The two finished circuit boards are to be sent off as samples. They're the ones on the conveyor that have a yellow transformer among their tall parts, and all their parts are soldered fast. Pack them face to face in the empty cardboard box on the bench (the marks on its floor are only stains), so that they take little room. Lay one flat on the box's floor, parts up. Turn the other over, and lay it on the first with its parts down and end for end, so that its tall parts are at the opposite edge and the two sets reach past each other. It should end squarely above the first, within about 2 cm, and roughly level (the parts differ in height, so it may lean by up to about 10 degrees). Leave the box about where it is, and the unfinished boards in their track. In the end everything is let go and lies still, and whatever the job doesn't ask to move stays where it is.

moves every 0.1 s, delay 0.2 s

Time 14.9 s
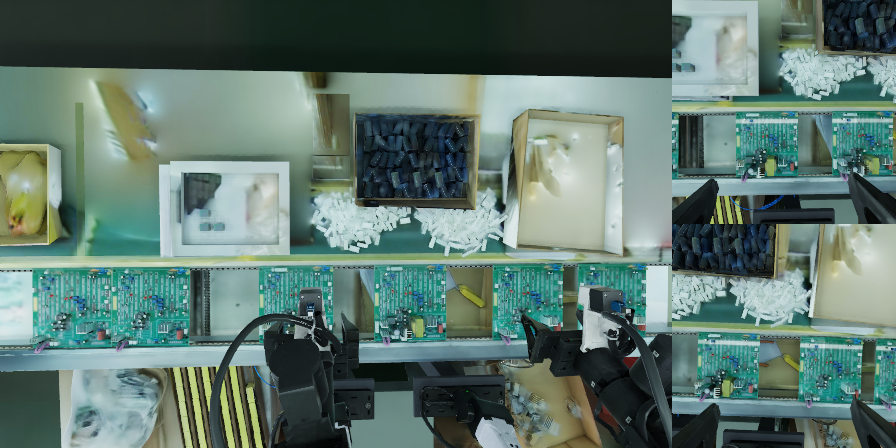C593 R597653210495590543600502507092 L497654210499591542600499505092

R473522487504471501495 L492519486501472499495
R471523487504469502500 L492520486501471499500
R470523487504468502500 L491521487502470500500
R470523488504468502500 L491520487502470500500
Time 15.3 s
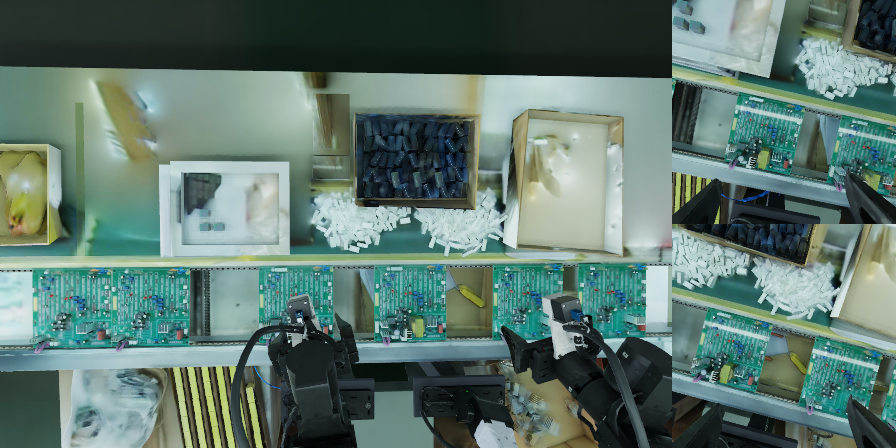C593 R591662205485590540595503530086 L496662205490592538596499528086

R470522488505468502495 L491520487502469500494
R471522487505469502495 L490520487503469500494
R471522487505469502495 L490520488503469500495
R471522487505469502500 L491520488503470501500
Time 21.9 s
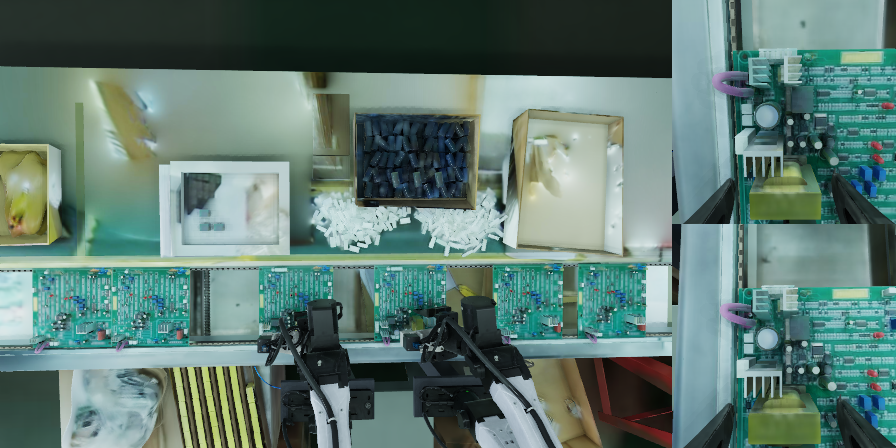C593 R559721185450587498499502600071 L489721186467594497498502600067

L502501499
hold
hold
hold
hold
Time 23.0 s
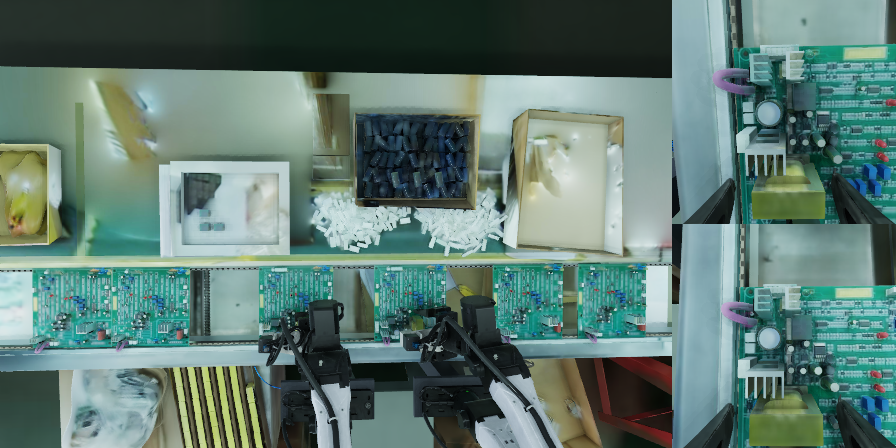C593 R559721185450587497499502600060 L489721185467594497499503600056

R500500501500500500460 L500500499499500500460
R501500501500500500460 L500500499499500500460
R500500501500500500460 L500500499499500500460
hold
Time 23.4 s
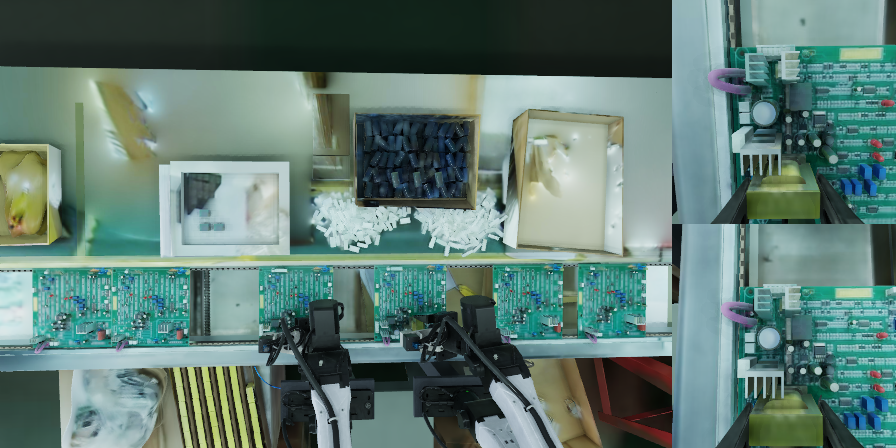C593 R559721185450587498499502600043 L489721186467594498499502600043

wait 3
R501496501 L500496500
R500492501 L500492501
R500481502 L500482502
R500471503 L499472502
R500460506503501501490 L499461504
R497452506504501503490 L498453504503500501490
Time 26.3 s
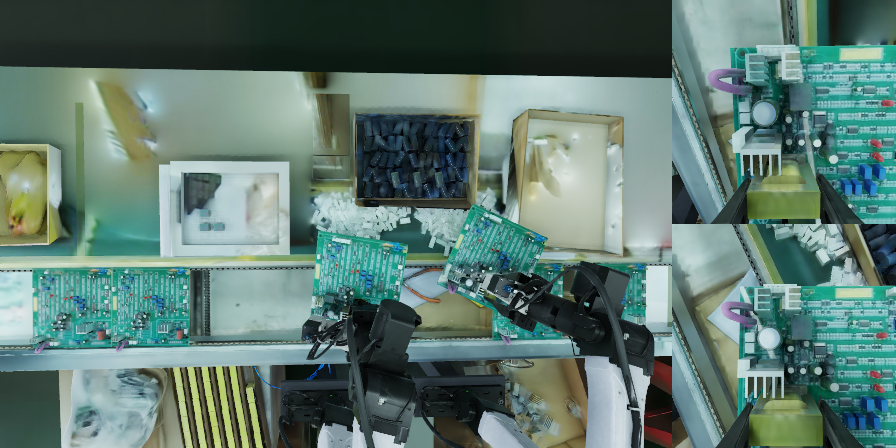C593 R590689216457588517543503590043 L520686206493597523509478597043

R526482542503525503490 L532473527517506484490
R526482542504525502490 L532473526516506484490
R526482542504525502490 L532475524515507485490
R527481542504524502490 L532477523515507485490
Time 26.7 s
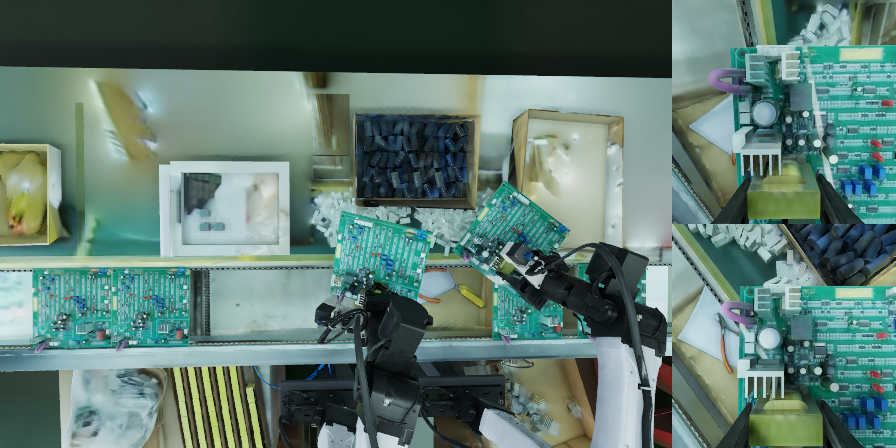C593 R597689229462589526562503579043 L529683215506593537509462592043

R528481542504525502490 L532479522515507485490
R529480543504525502490 L532482520513507485490
R529479542504525501490 L532483520512508485490
R530479543505525501490 L532482521513508485490
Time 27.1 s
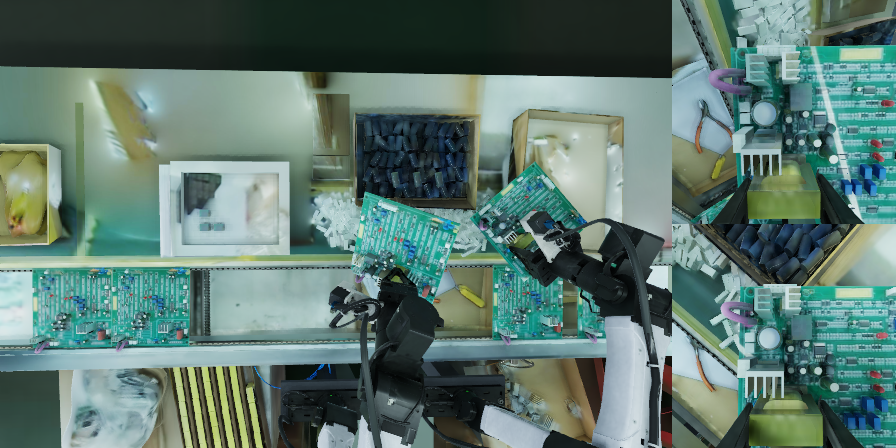C593 R605689241469589533577503564043 L538679223520584550508447585043

R531479542505525501490 L532481520513508485490
R532478542505525501490 L532480518513509485490
R532478542505525500490 L533479519513509485490
R532477542506526500490 L533478519513509485490
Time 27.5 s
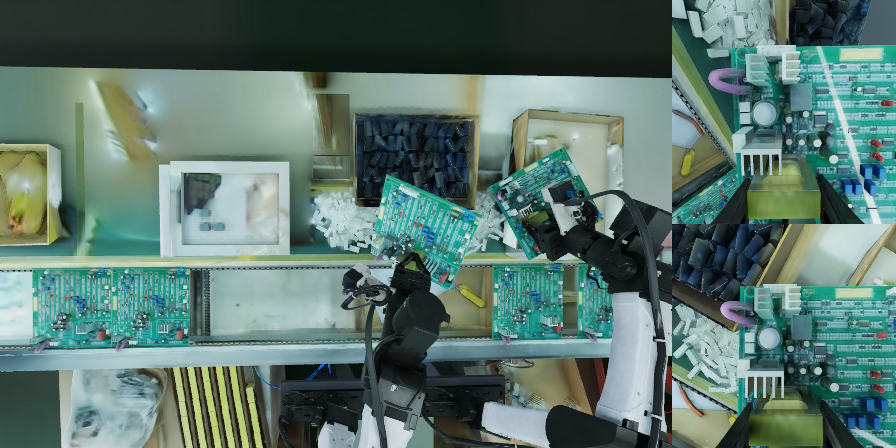C593 R612689253476589539589504546043 L546677231532574559505436577043

R532479540506525500490 L533478518513509485490
R531480539505525500490 L532477518513509485490
R523480526505518500490 L524479510510508489490
R520484522505517499490 L522479509509508489490
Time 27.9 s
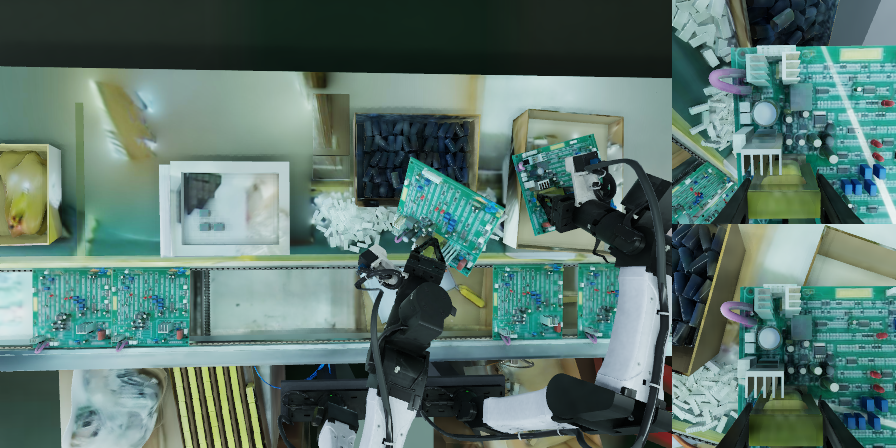C593 R621689266486589543597503525043 L555675239544561566500427568043

R518485521505515499490 L522477510510508489490
R519486523506515499490 L523475512511507489490
R517488520505513499490 L521477508510507490490
R514488516505511499490 L518477505509507491490
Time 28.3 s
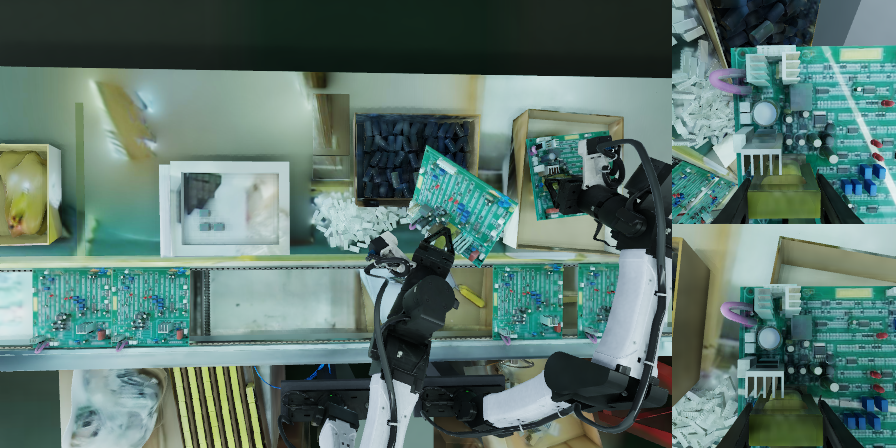C593 R626692273492589544599503511043 L561674244551553568497422563043

R513484515506509498490 L515477504508506492490
R512482513506508498490 L513477503508506493490
R512480514507507498490 L513476503508506494490
R510478512507506498490 L511477501508506494490
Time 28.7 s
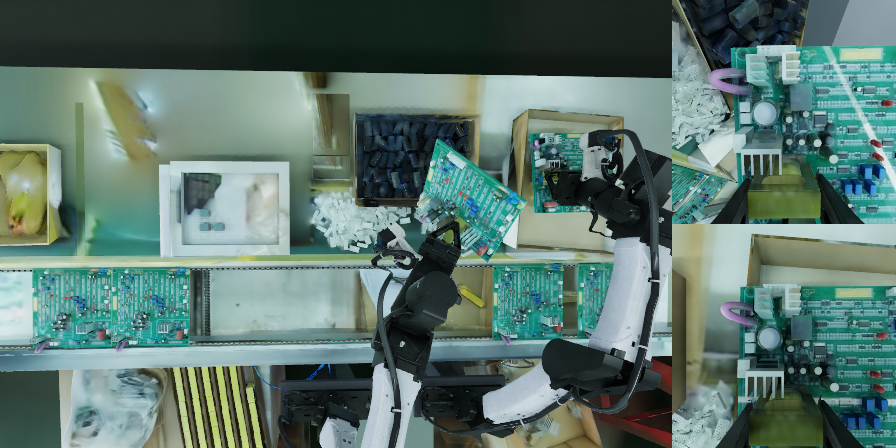C593 R629696276495590543600504503043 L564674246555547569494420560043

R510479512507506498490 L511476502508506494490
R510479513507506497490 L512474502509505494490
R510479513507506497490 L512475502508505494490
R509478512507505497490 L510476501508505495490
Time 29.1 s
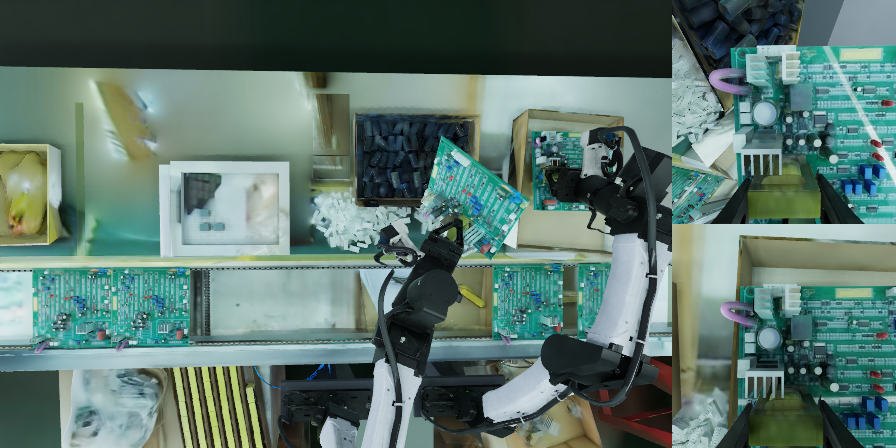C593 R630698277497590543600504500043 L566674248557544569493419558043

R508476511508504498490 L507476500507505496490
R507474511508503498490 L506476500507504496490
R506474510508503498490 L506475499507504496490
R506474509507503498490 L506475500507504496490
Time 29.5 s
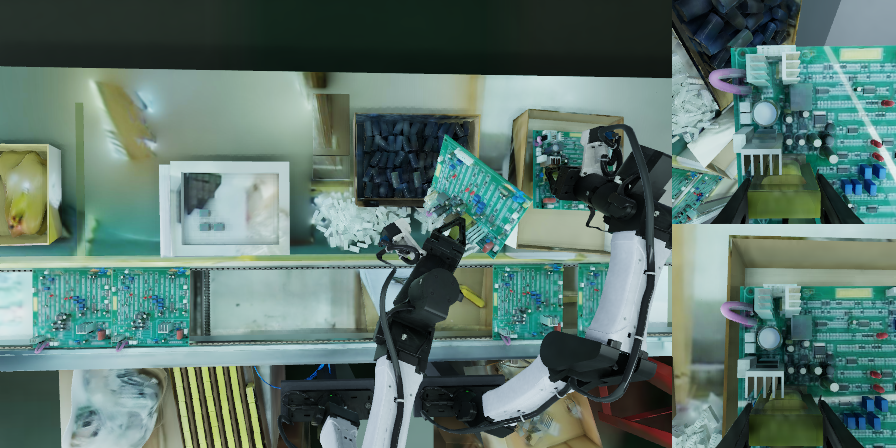C593 R631699278498590543600503497043 L567674248558543569492419558043

R506475509507503498490 L506475500507504496490
R506474509507503498490 L506475500507504496490
R506475508507503498490 L506475500507504496490
R506475508507503498490 L506475500507504496490
R505475508507503498490 L505477499506504497490
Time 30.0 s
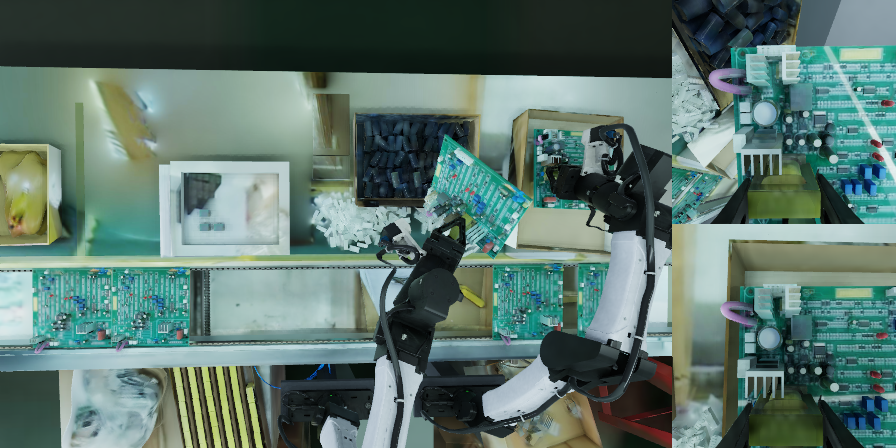C593 R631699278498590543600503497043 L567674248559543569492419557043

R505475508507503498490 L504480499505503498490
R506476508507503498490 L502481500505502498490
R506476508507503498490 L501481501505501498490
R505476508507502498490 L501481501505501498490
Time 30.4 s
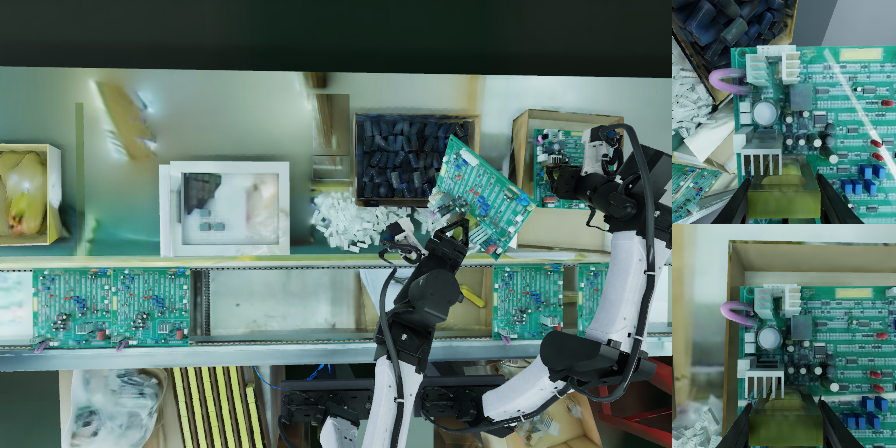C593 R631699278498590543600503497043 L568673248561541568492418557043

R505476507507502498490 L500481502505501499490
R505476507507503498490 L500482502505501499490
R505476507506502498490 L500482502505500499490
R505477505506502498490 L500482502505500499490
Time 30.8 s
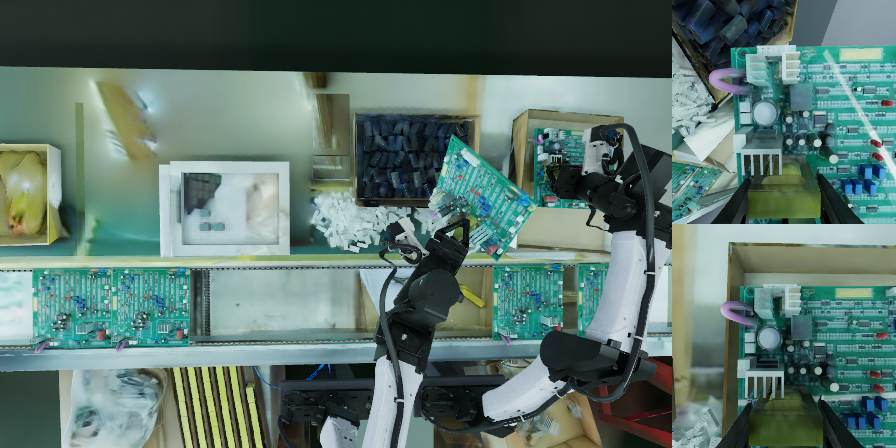C593 R631698278499590544600503497043 L569673248562541568492418557043

R505476506506502498490 L500482502505500499490
R505477506506502498490 L500482502505500499490
R505476506506503498490 L500482502505500499490
R505477506506503498490 L500482502505500499490
R505476506506502498490 L500482502505500499490
R505477505506502498490 L500482502505500499490
R505476506506502498490 L500483502505500499490
R505477506506502498490 L500485502504500499490
R505476506506502498490 L500491501
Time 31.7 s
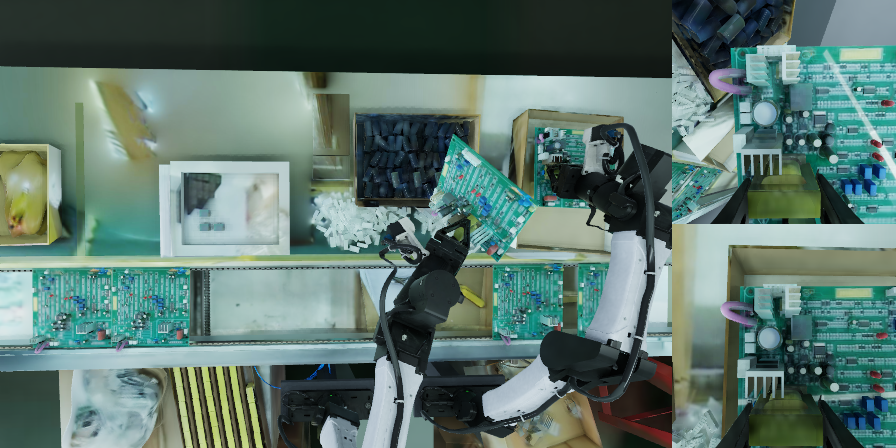C593 R631698279499590544600503497043 L569671248562540568492417556043

R505477506506502498490 L499497501
R505477506506502498490
R505477505506502498490
R504483506506502498490
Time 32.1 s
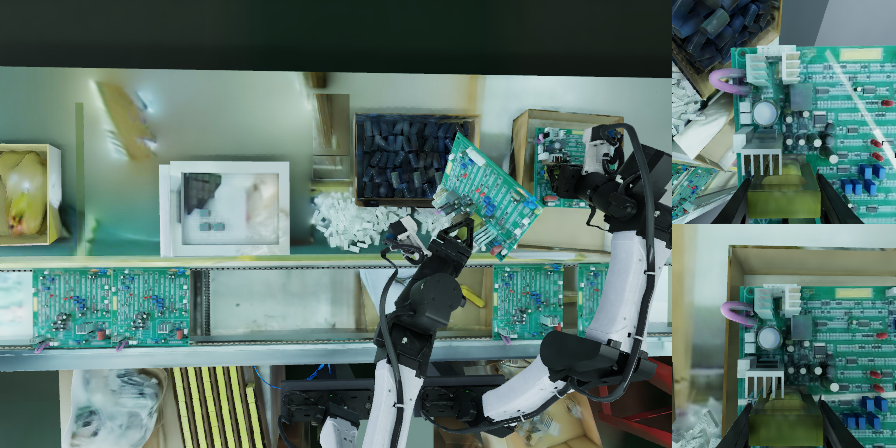C593 R631698279499590544600503497043 L569668248562537569491416553043

R504489506506502498490
R502502506505502499490
R500512503503502499490
R500502503504502499490
R500500503504502499490
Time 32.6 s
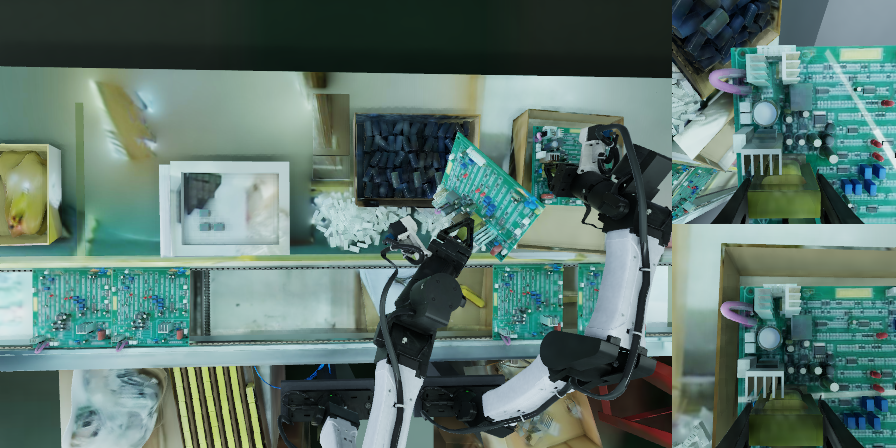C593 R632703280499589546600502497043 L569668248562537569491416553043

R501498505505503498490
R501493505505503499490
R501492503504503499490
R501493503504502499490
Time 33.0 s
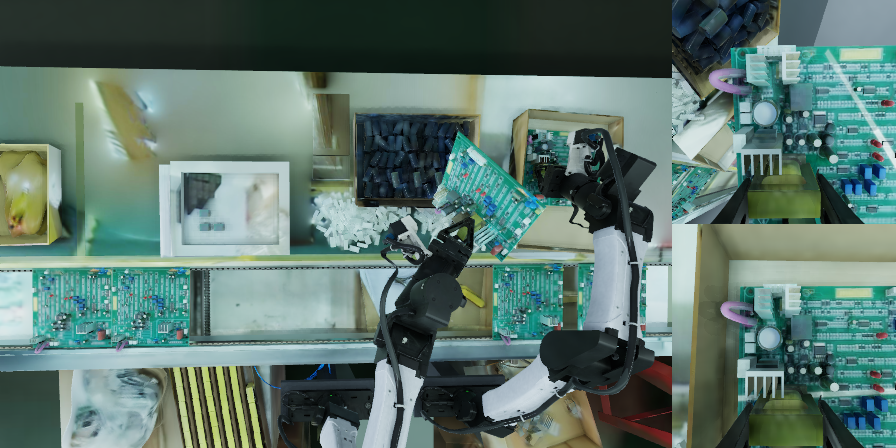C593 R631710280499589546600502497043 L569668248562537569491416553043

R501496501503502499490
R500498499
R500498498
R500501497
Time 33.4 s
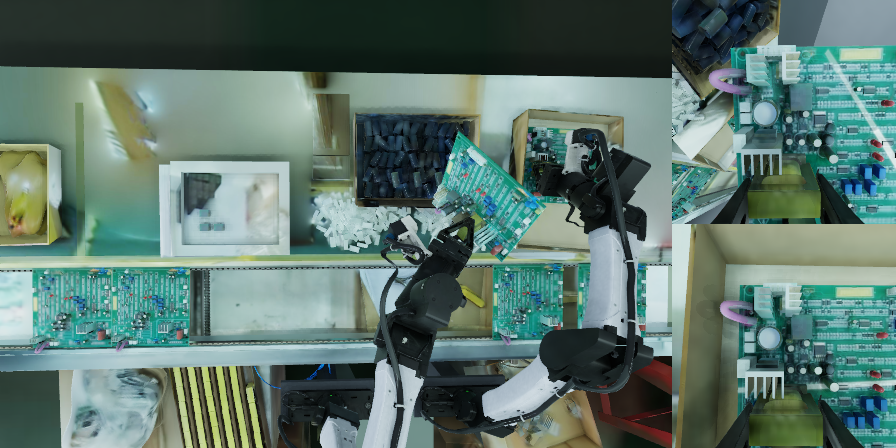C593 R632712282500587548600501497043 L569668248562537569491416553043

R500504497
R500506497
R500507497
R500507497
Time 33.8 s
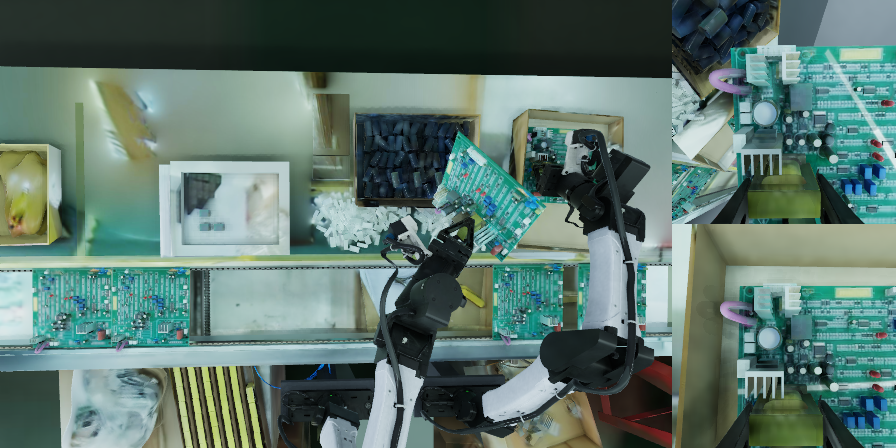C593 R632712282501587549600501497043 L569668248562537569491416553043

R500506497499502501521
R501505497499502501521
R501505497499502500518
R501504497
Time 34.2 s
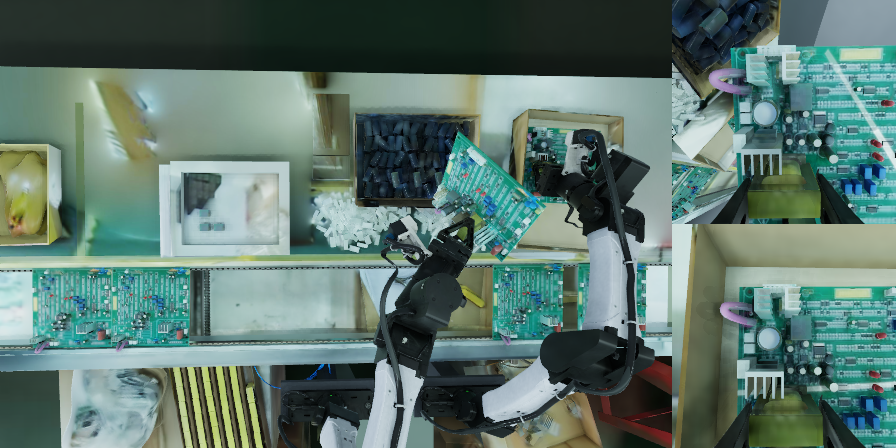C593 R632712282501587550600501496054 L569668248562537569491416553043

R501504497
R501503498
R501503498
R501503498
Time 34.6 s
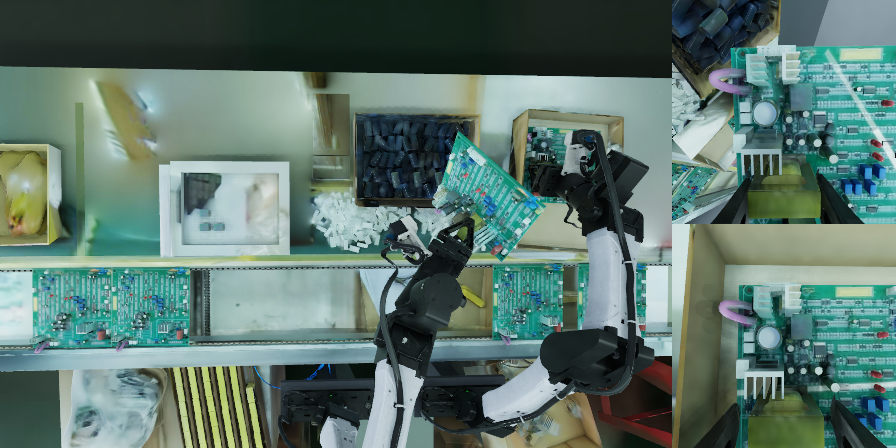C593 R632712282501587550600501496063 L569668248562537569491416553043

R501503498
R501503498
R501503498
R501503498
R501502498
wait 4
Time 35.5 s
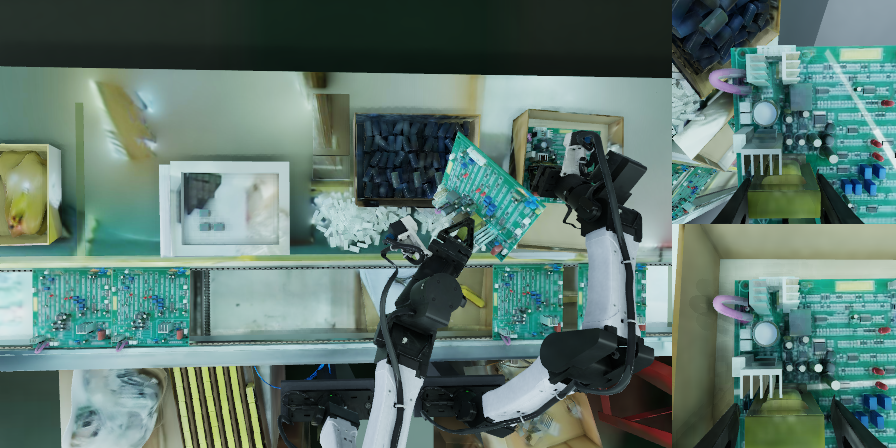C593 R632713281502587549600501495063 L569668248562537569491416553043

R500494500
R500489500
R500476500
R500463501
R499449503505498500500
R497442502509497500500
R490441492511494502500
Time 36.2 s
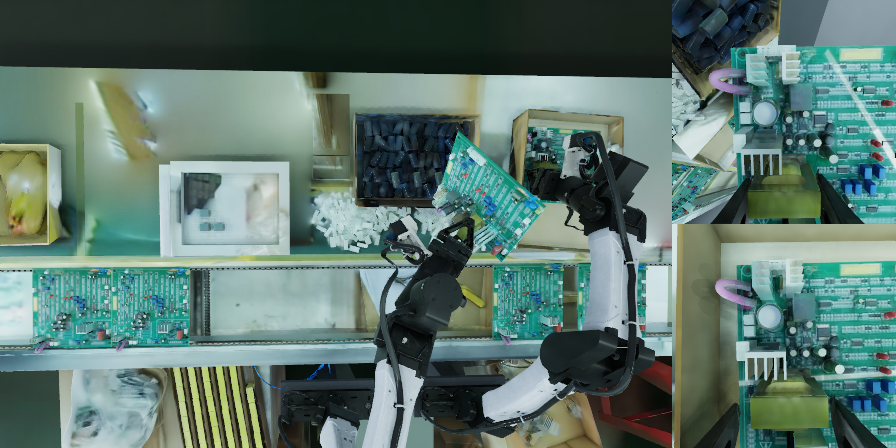C593 R631712279500590545600503495063 L569668248562537569491416553043

R485435486514491504500
R480436481515489505496
R480442479515488505500
R481449476514487506495
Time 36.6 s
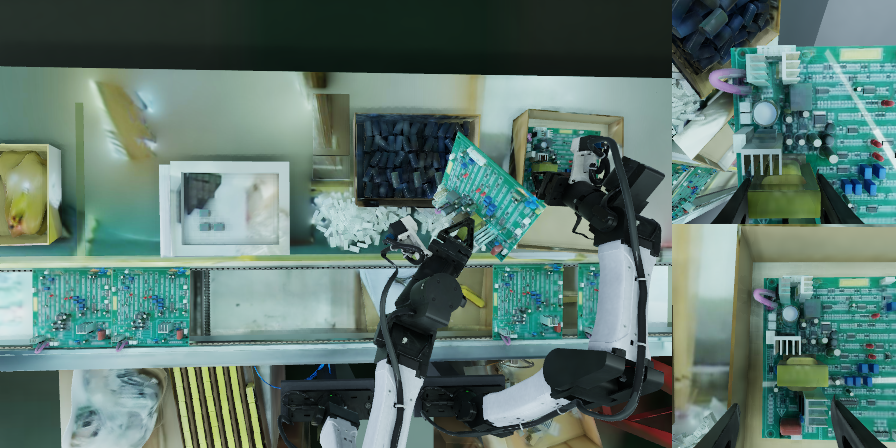C593 R627701275496587550600506499062 L569668248562537569491416553043

R480451475514487506500
R480450475514487506500
R479449475515486506500
R478448476515486505500
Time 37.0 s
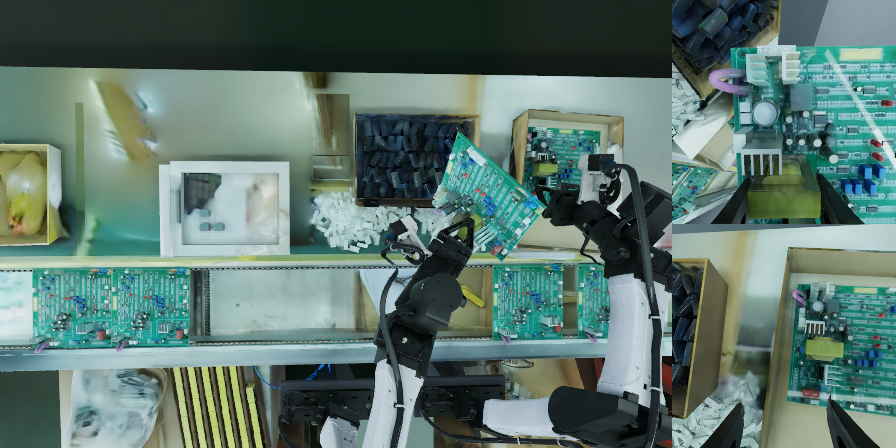C593 R621690267485581557599512508057 L569668248562537569491416553043

R478450475515486505500
R477451474515486505494
R477452473515486506494
R477452472515486506500
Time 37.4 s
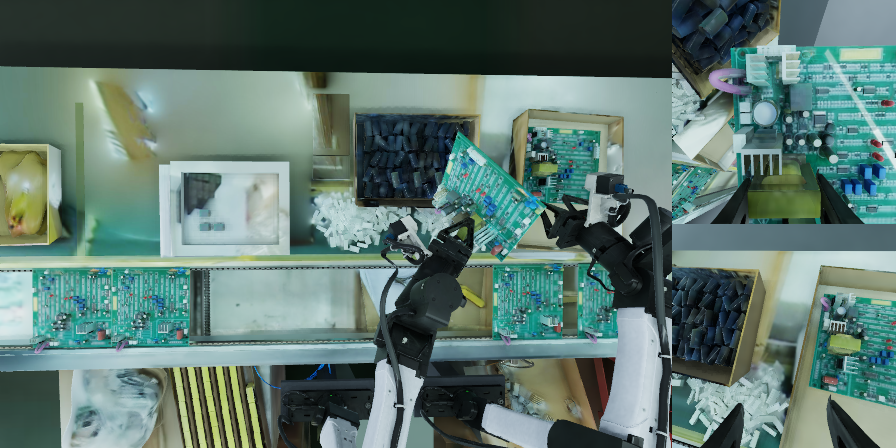C593 R615680259474573563597517520055 L569668248562537569491416553043

R476453471514486506500
R475454470514486506500
R475455470514486506500
R474456469514487506494
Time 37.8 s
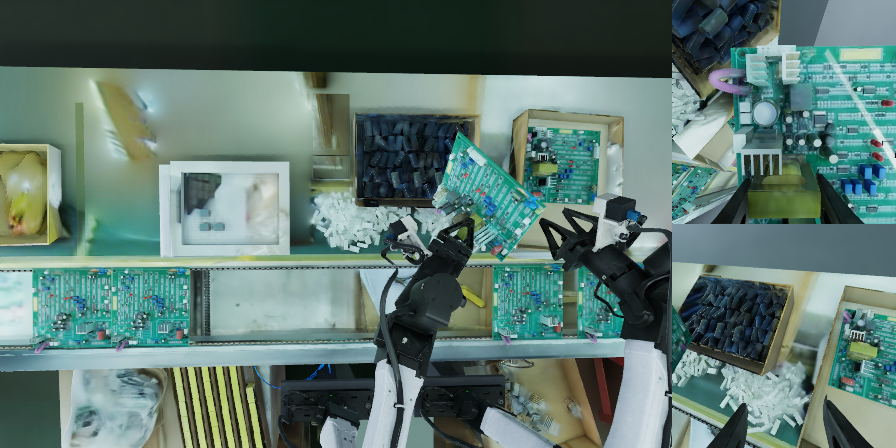C593 R609669252463564567593520532051 L569668248562537569491416553043

R474458469513487506494
R470463471511490505500
R470470475510492503500
R474476480507494502500
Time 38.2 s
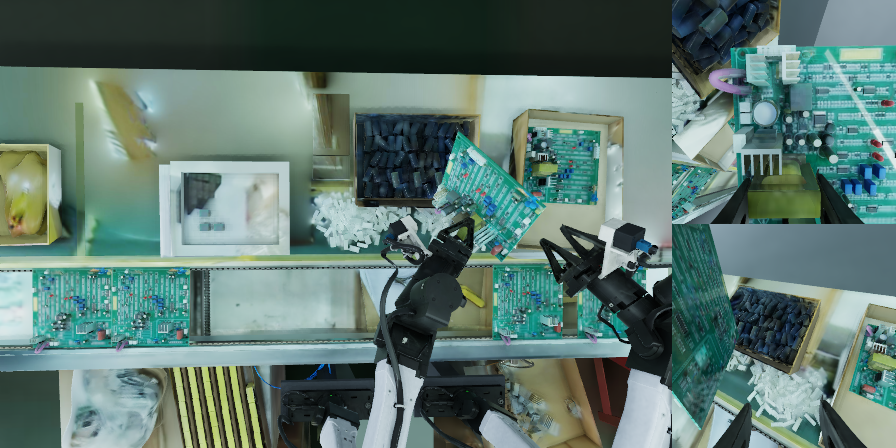C593 R602659243453555568588522543046 L569668248562537569491416553043

R476480485506495502500
R478484487504497502500
R479487488503498502500
R482486489503498501500
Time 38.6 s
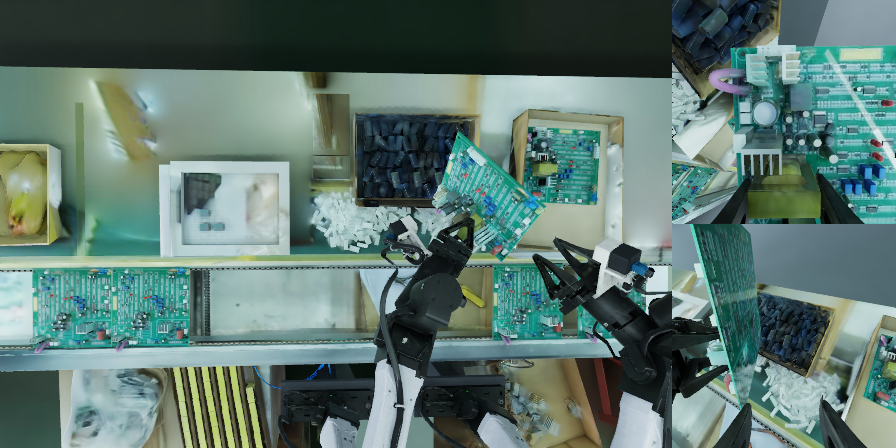C593 R596655238449551569585521547046 L569668248562537569491416553043

R486487490503499500500
R490489492
R491490492
R491489492
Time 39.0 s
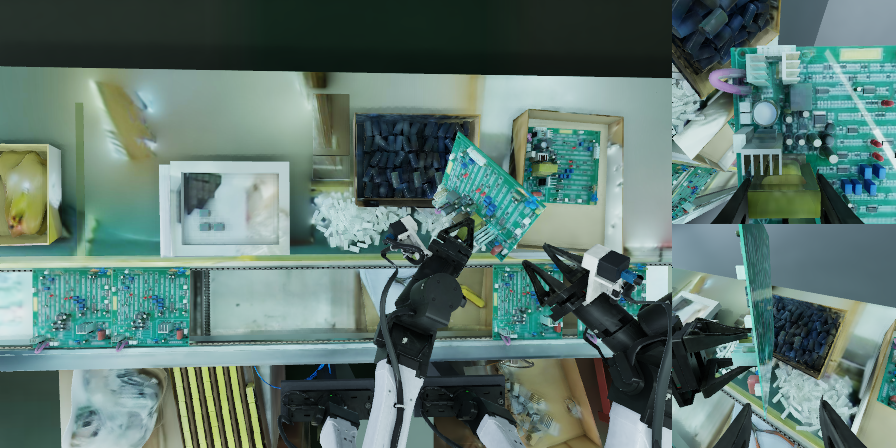C593 R591653236447550568584522549046 L569668248562537569491416553043

R490489492
R491489493
R494490494
R496491495
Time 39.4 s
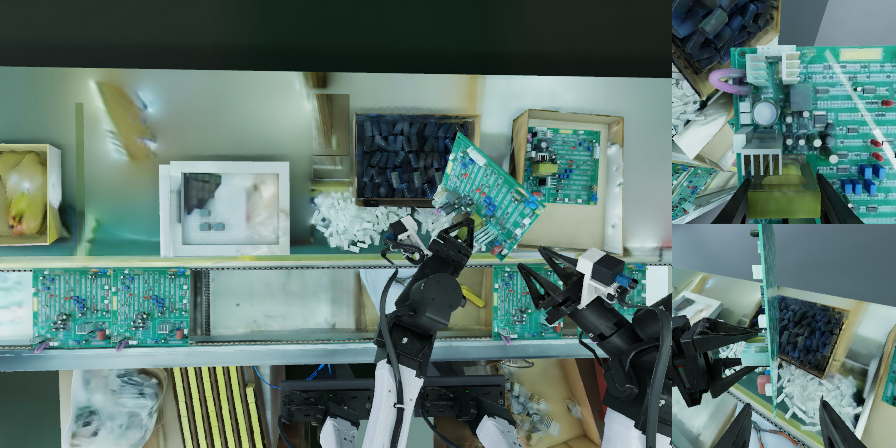C593 R589653235448550569585521549046 L569668248562537569491416553043

R497491496
R497491496
R496491496
R496491496
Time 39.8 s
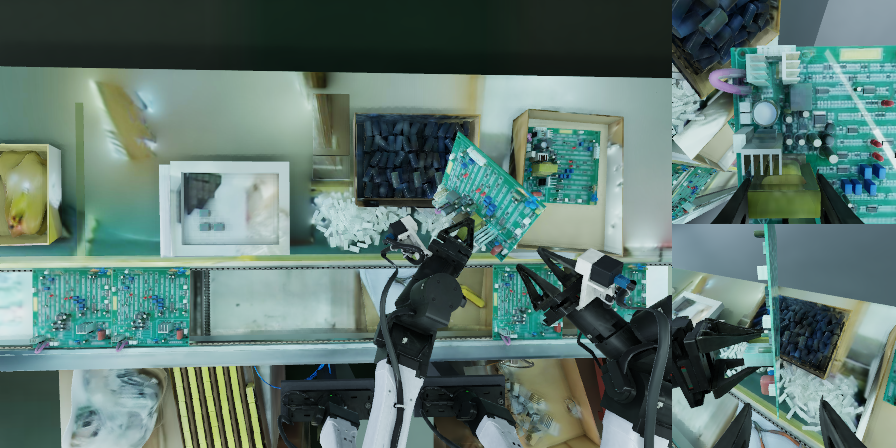C593 R588653234448551569585522549046 L569668248562537569491416553043

R497491495
R497491495
R497491495
R497491495
R497491495
R497491495
R497492496
R498495498
R499498499
hold
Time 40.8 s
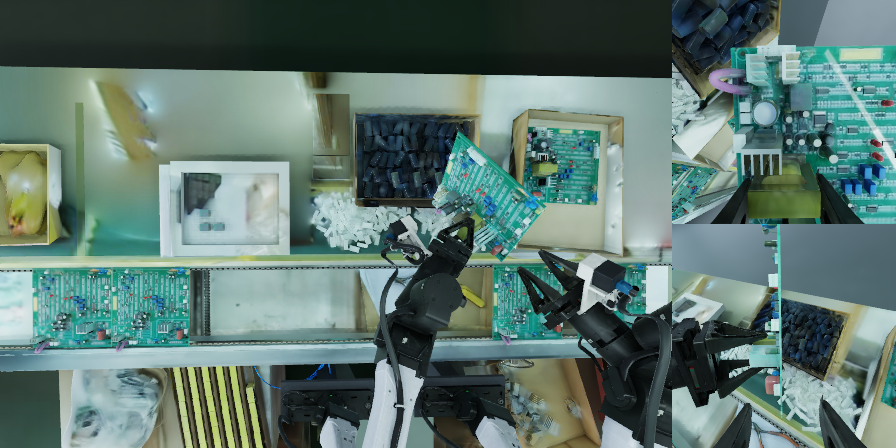C593 R588651233448549570585520549046 L569668248562537569491416553043

hold
R496502503
R494504506
R489509512499499502500
R488512515
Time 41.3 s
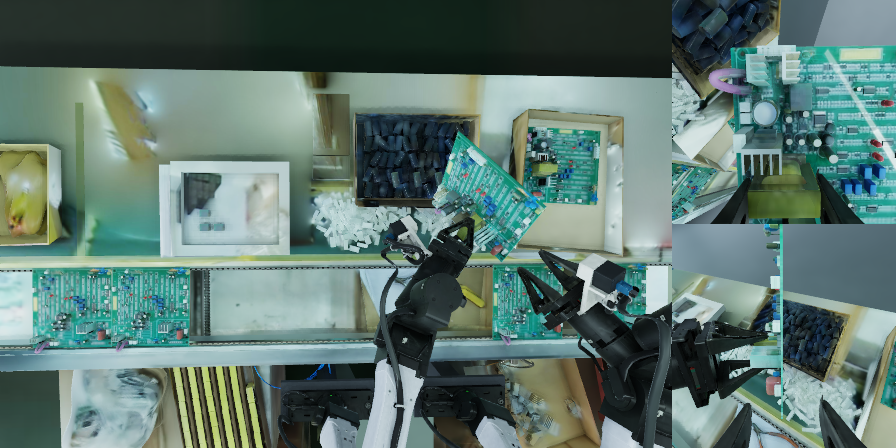C593 R587651234448549570585519550046 L569668248562537569491416553043

R492514513497501502500
R495517513495502502500
R496517513495502502500
R496516513496501502500
